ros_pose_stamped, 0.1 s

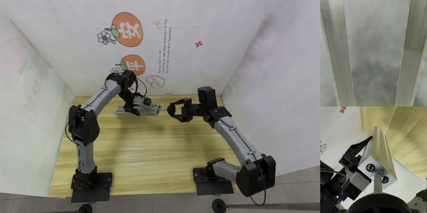R 271 -111 237, 31 82 -47, -78 -6 -63, 59. L 331 57 141, -18 -44 -88, -94 35 1, 60. Camera -131 -25 949, 51 -3 -86, -5 -100 1
right_pose: {position: {x: 0.2706, y: -0.1112, z: 0.2365}, orientation: {x: -0.720, y: 0.465, z: 0.107, w: 0.503}}
right_gripper: {position: 0.0587}
left_pose: {position: {x: 0.3311, y: 0.0569, z: 0.1413}, orientation: {x: 0.554, y: -0.796, z: 0.134, w: 0.204}}
left_gripper: {position: 0.0598}

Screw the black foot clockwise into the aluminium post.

right_pose: {position: {x: 0.2704, y: -0.1107, z: 0.2354}, orientation: {x: -0.723, y: 0.462, z: 0.105, w: 0.502}}
right_gripper: {position: 0.0257}
left_pose: {position: {x: 0.3311, y: 0.0569, z: 0.1413}, orientation: {x: 0.556, y: -0.795, z: 0.134, w: 0.204}}
left_gripper: {position: 0.0191}
